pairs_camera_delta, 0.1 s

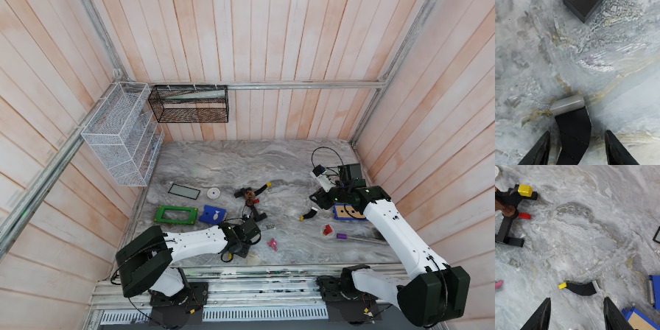R 269 115 809, -36 11 93, 81 -45 37, 49. L -35 330 844, 9 43 90, 93 29 -24, 52. Camera 880, 0 -63 -78

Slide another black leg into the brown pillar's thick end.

R: position x=+0 y=+0 z=+0 grip=+1 | L: position x=-2 y=+0 z=+1 rotation rx=+0.2 ry=-0.3 rz=+0.4 grip=-1
